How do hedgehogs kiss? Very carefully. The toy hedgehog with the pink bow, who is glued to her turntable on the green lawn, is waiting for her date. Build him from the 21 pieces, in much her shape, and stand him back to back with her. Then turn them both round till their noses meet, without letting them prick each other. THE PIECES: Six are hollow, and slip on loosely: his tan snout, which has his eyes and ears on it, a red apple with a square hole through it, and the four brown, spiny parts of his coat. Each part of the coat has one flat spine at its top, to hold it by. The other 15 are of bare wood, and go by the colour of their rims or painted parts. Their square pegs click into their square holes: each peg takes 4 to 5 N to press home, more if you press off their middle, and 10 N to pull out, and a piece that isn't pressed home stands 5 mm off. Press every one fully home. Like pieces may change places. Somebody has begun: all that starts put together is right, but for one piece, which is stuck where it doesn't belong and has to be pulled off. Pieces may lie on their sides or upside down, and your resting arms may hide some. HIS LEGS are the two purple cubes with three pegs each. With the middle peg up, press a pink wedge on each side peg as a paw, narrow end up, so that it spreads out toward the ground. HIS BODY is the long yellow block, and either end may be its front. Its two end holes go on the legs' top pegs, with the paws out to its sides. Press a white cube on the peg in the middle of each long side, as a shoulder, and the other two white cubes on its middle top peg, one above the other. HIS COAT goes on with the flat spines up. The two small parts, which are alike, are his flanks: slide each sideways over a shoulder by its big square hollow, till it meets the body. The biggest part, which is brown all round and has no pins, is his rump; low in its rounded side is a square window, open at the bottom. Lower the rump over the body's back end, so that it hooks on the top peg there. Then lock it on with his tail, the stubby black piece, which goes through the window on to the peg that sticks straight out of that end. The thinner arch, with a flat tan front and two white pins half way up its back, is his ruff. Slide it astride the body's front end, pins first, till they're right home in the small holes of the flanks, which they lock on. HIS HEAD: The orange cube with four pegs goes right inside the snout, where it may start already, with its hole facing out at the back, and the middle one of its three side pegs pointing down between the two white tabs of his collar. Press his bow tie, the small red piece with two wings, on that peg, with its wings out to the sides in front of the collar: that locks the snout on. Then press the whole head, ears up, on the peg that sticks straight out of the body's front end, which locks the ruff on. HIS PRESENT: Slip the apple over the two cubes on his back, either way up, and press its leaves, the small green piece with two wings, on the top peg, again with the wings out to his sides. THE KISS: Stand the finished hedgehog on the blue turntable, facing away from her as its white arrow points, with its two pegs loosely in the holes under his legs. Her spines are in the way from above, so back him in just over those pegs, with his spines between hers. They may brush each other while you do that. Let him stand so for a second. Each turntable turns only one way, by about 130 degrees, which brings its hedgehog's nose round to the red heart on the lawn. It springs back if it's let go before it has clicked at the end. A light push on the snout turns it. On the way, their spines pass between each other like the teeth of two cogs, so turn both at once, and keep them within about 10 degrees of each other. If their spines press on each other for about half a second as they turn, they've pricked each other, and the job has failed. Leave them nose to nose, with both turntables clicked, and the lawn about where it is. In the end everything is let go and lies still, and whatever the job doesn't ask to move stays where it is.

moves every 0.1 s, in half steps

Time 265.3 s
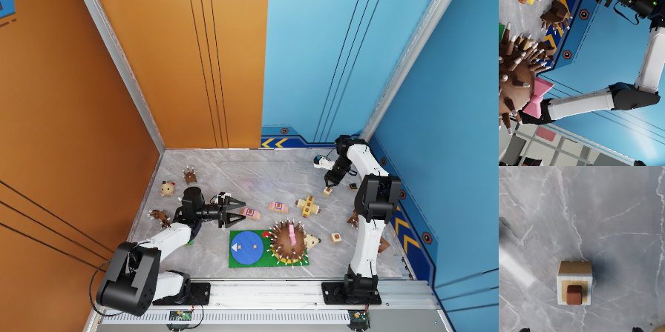C549 R594701395496600504565500576060 L494671342599509509504409542056

R508500483490506489500
R504502485493504493500
R500508488495502495500
R498512488494502497500
